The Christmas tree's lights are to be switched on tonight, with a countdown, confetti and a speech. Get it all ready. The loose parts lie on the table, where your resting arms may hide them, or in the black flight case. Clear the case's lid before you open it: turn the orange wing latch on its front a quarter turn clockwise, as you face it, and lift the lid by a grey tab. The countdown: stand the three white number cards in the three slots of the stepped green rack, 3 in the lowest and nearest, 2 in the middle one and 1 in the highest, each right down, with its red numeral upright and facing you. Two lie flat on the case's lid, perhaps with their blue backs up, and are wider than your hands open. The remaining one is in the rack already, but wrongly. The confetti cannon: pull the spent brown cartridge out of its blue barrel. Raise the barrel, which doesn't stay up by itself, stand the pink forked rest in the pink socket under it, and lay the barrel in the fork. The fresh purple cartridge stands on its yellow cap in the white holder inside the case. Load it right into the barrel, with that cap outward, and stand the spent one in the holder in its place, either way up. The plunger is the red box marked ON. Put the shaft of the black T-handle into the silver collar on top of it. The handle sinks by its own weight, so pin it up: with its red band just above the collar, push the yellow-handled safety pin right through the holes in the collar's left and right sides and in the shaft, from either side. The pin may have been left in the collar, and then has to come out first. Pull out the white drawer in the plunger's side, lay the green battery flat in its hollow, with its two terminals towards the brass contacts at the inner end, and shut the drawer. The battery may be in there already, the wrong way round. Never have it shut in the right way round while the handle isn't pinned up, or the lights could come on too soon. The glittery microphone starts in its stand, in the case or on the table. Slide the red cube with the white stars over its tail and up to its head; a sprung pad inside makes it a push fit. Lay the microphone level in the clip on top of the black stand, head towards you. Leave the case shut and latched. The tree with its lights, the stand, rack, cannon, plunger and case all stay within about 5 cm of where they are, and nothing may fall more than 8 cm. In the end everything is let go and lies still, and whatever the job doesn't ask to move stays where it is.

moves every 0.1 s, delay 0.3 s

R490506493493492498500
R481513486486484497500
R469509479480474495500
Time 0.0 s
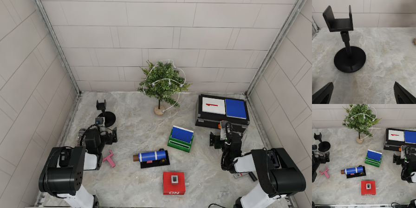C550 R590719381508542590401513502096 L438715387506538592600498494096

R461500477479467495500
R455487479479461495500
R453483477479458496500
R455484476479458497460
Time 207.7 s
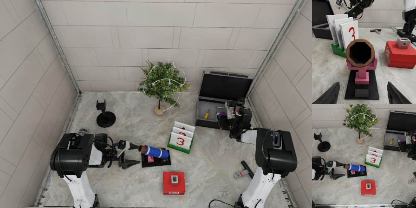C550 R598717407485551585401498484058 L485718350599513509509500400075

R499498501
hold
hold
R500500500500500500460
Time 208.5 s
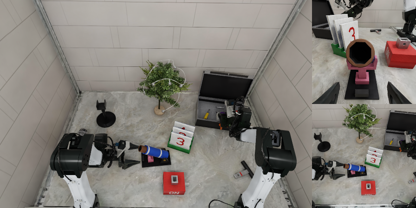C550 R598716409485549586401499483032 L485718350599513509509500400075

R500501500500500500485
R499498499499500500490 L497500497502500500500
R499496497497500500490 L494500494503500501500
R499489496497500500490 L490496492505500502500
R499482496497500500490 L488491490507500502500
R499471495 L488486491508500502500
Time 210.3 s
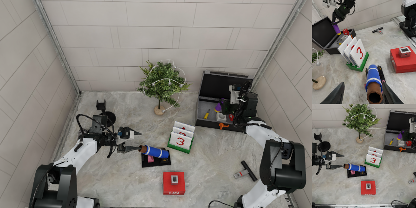C550 R584685408474537589404478481032 L492685354595531509501527404060

R438458445504483543490 L557486551493479505500
R448458446503483537490 L552490546496481502500
R457461448502483532490 L548493541497484501500
R471472459501487523490 L537499531499489500500
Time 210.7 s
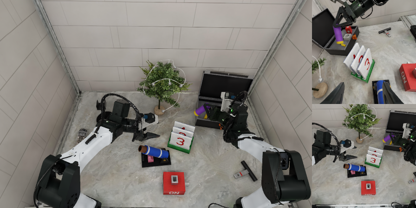C550 R561681395450518584426440469032 L512679365590541517509520402060

R480482467501490516490 L530502523500493500500
R490487478501494509490 L518502514501496499500
R496490485502496505490 L511500510
R500491490502498502490 L508498508
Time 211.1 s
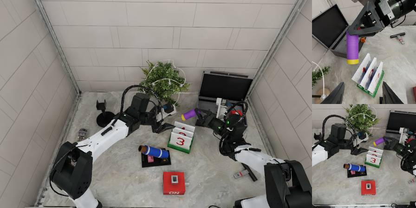C550 R549674383436503577449424460032 L525678373586544524518517403060

R501492491503498501490 L507498507
R501494492 L507499506
R501494492 L507499506
R501495493 L506499504
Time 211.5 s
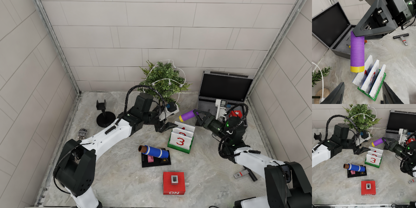C550 R547673381434501575453422460032 L526678374586544526520517404060

R502497496 L504499503
L502498501
R501502500
R500502500
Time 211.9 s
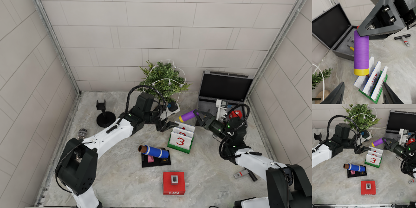C550 R547671379433499574454422457032 L528678375586543527521518404060

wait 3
L508507502
L517513505
L522515507
L522514508
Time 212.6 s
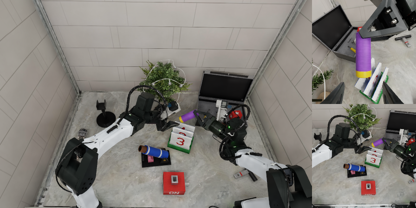C550 R547671379433499574454422457032 L528678375586542527521519404060

L516507509
L513501509
L507498506
L503498503
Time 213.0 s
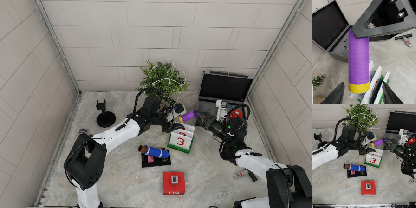C550 R547671379433499574454422457032 L536684377586544525520517403060

hold
hold
hold
hold
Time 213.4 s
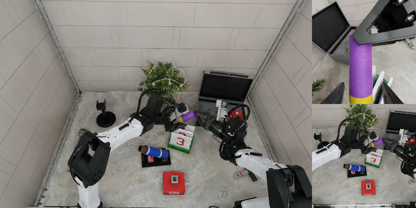C550 R547671379433499574454423457032 L538684378586543527520518404060

L500500501499499500460
L500500501499500500460
L500500500499500500473
L500500500499500500485
L500500500499500500485
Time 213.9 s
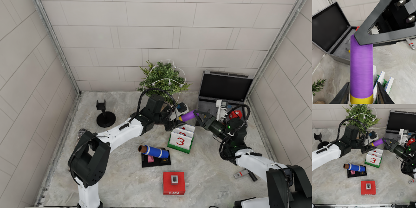C550 R547671379433499574454423457032 L537684378586543527521519404032

L500500499499500500485
R500501500499500500523
R499501500499500500523
R506503492499499500518
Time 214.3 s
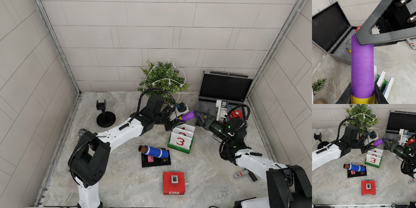C550 R547671379433499574454423457032 L537684378586543527521518404032

R513503485 L500502499
R521503476 L500503499
R526500471 L500503499
R523499475500499500500 L500502499
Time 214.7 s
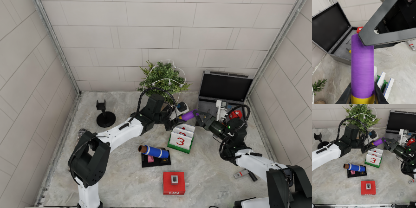C550 R548672377433499574454422457054 L538683378586543527522518404032

R518500481499499500500 L500502499
R509502489 L500502499
R503506494497499500500
R500506497497499500500
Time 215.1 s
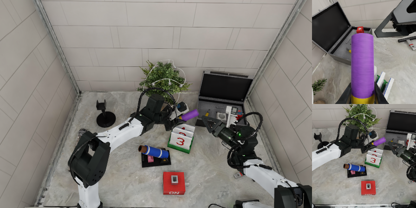C550 R557670370434497575453424456054 L538683378586543527522518404032

R499506498
R499504498
R499503498
R500503499
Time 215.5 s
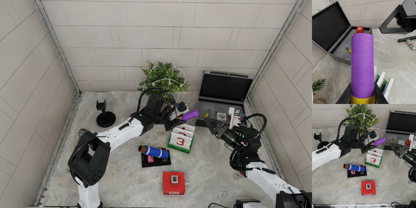C550 R558670368434498575453423457054 L538683378586543527522518404032

hold
hold
hold
hold
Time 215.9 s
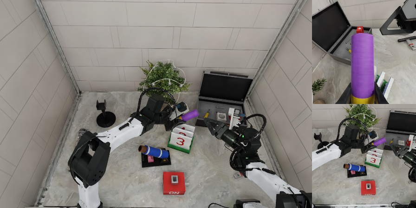C550 R558671368434499575453423457054 L538683378586543527522518404032

R493510498501503490506 L486503497496500501490
R486519497502506481506 L472506495492500503490
R469527488504505467500 L450505492488498504490
R459533483506504458500 L430499492486496505490
R454534481506502452500 L419487490487493502490
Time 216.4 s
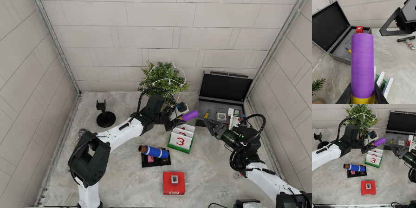C550 R555673367434503575449426457059 L537685378586545525521515403032

R455529483507501449500 L418481487488493500490
R458522487509500448500 L420484485487492499490
R460522488509499448500 L422489485486492498490
R463525490509500447500 L422492486486490496490
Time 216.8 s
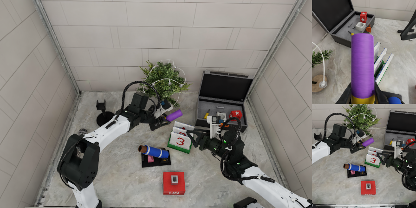C550 R535682357433526570428452449059 L513685380581552527530503405032

R465525490510501448500 L423492486487488494490
R466521490514501449500 L424490486488486492490
R467516490518501450500 L426487487489485491490
R465513489521501453500 L427488488490484490490
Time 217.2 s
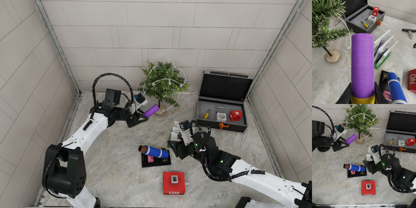C550 R516688350445551566421493439059 L485683382578554533544490411032

R463510489524501455500 L428489489491483489490
R462508490524501462500 L436488491494484490490
R463507491524501469500 L444487493497485492490
R473507497518501478500 L460487495499490494490
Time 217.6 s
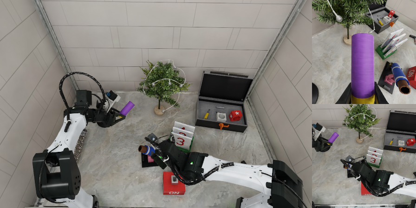C550 R500694344465561571433537436059 L458682383573553544562476425032

R480507502514501484500 L470489496500493495490
R491502505509502490500 L485491497501497496490
R496498506507503494500 L494493497500499497490
R499496504505503497500 L500494497
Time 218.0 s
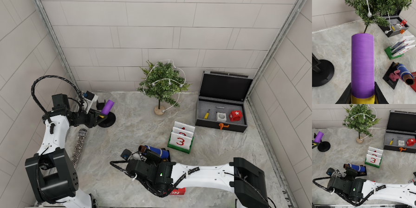C550 R487700340477557579449562440059 L441681383568551553572471437032

R498496503505502498500 L501494497
R498497502504502498500 L501494497
R498497502504502498500 L501494497
R498498501503501498500 L500494498
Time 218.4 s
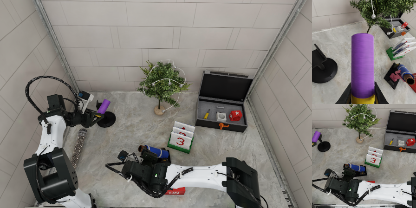C550 R487700341480556580450565442059 L439680382567550554573470438032

L500495498
L499496499
hold
hold
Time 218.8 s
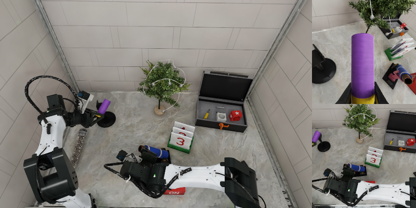C550 R487699342482554582451567445059 L440679382568549554572469438032

hold
hold
R496504507
R493508515500499501500
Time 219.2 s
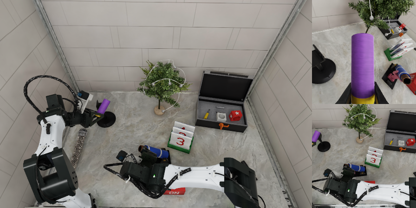C550 R487699342482553583451568446059 L440679382569549554571468438032

R493512521
R494514524
R495512522
R496511516498500502500
R496510511498499502500
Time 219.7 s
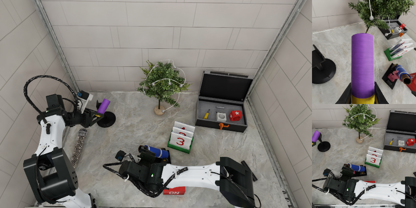C550 R485702346483553583452570446059 L440679382569549554571468438032

R496509509498499502500
R496506508498499503500
R497503506498499503500
R498503505498499503500
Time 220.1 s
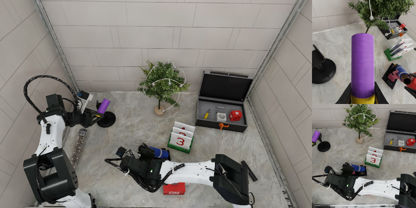C550 R485705349484553583453570447059 L440679382569549554571468438032

R498502504498499503500
R498502504498500503500
R499503503498500502500
R499502503
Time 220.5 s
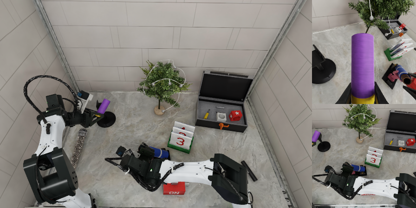C550 R485705350483553583453570447059 L440679382569549554571468438032

R499502502
R499502500
hold
hold
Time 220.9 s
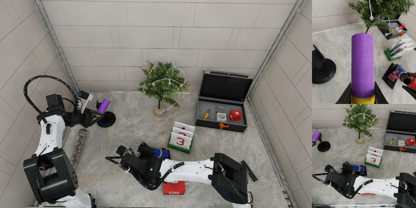C550 R485705351483553583452569446059 L440679382569549554571468438032

hold
R500500500500500500460
R500500500500500500460
R500500500500500500475
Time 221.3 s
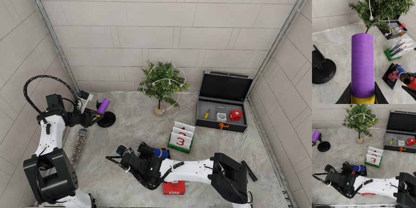C550 R485705351482554582451568445059 L440679382569549554572469438032

R500501499499500500485
R500501499499500500485
R500501499499500500485
R499500498
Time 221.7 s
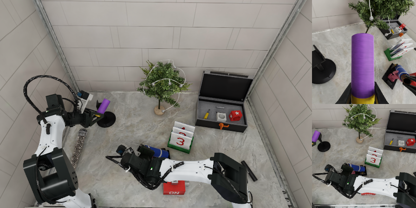C550 R485705351482553583451568446032 L440679382569549554572469438032

R498499497
R497497497
R496496498
R496495499
R495495498
R495495498
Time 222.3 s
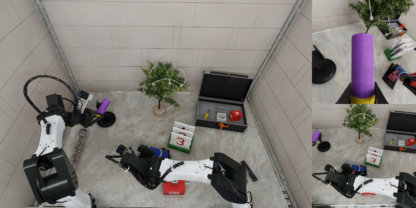C550 R484705351483554582451568445032 L440679382569549554572469438032

R494494497501499499490
R492493497
R491491497
R490490497
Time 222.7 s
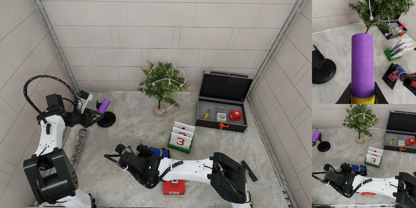C550 R483704352483555582450567445032 L440679382569549554572469438032

R490490497
R489489497
R489489497
R492491497
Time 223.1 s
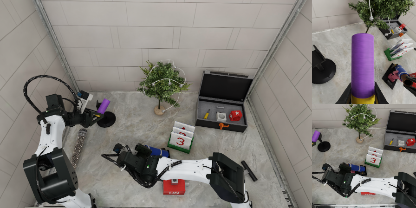C550 R481703351483555582451567445032 L440679382569549554572469438032

R495494498
R498496498
R498497498
R498497498
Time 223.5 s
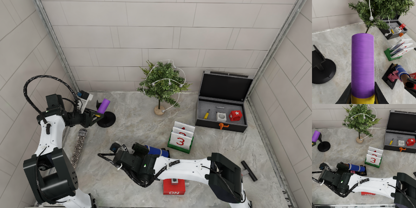C550 R479701351483555582451567444032 L440679382569549554572469438032

R498497498
R499497498
R499497498
R499497499
R499498499
R499498500
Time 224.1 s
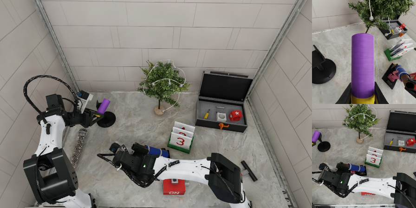C550 R479701351483554582451568445032 L440679382569549554572469438032

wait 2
R498497499
R496496499
R494494499
R495495499
R496496500
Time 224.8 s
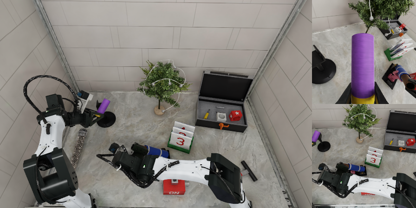C550 R477699351482554583451568445032 L440679382569549554572469438032

R498498501499501497490
R498498501499502497490
R499498501499502498490
R499498501499502498490
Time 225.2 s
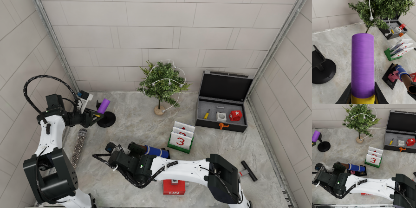C550 R474697350481553583451568445032 L440679382569549554572469438032

R500499501499502498490
R499498502499502498490
R500499502499502498490
R500498502499502498490
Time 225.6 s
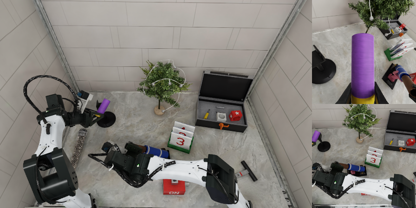C550 R471695349481554582452568445032 L440679382569549554572469438032

R500498502499502498490
R499497501499502497490
R498496501499502497490
R506487508498504499490
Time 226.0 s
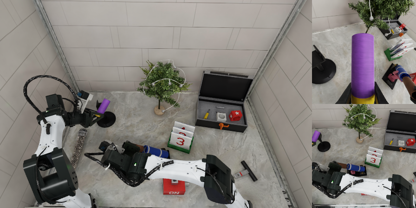C550 R469693349481554582452568444032 L440679382569549554572469438032

R514479515496506501490
R532470528495509504490
R545464537493511508490
R562464544492513510490
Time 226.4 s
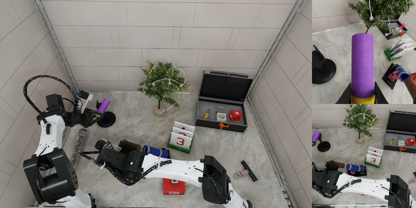C550 R467688349481555582451567444032 L440679382569549554572469438032

R572457543492513513490
R575458537493513515490
R573464532494512516490
R572476530494512516490
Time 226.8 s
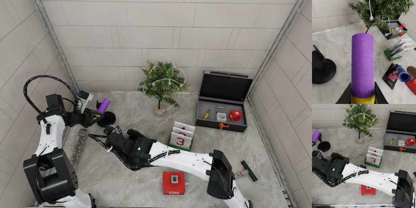C550 R481680361488557581440561448032 L440679382569549554572469438032

R572484530494512517490
R571489531496512519490
R570489531498513521490
R568491533501513522490
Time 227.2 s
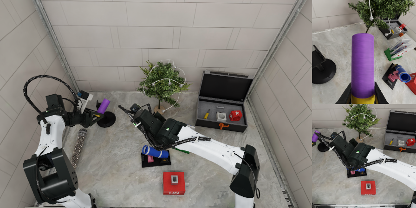C550 R505671372493560580426551456032 L440679382569549554572469438032

R565492535503512523490
R564496537506512523490
R562497539508512523490
R561497540512511523490
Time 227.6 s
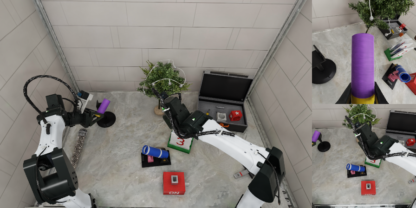C550 R529671382498560580413538469032 L440679382569549554572469438032

R560496541515510522490
R561495539518510521490
R561492539520509520490
R562490536523509518490
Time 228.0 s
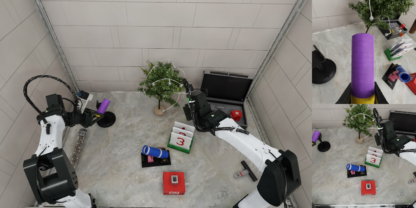C550 R552677394503556583404525487032 L440679382569549554572469438032

R564489534525508517490
R564495528525508514490
R563502524524507512490
R553513517519506509490
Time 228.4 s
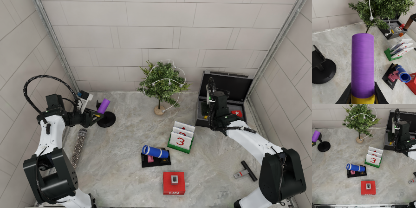C550 R575680405510543590401512505032 L440679382569549554572469438032

R545517511516504507490
R527515505512502505490
R515513502509500503490
R506509500507499503490
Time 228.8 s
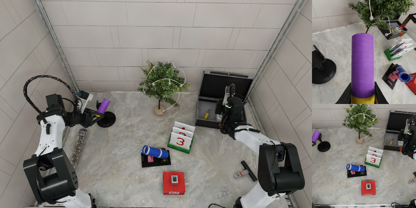C550 R595688410518531593402504518032 L440679382569549554572469438032

R503508499505498502490
R503507498503498502490
R503507497502498502490
R504508496
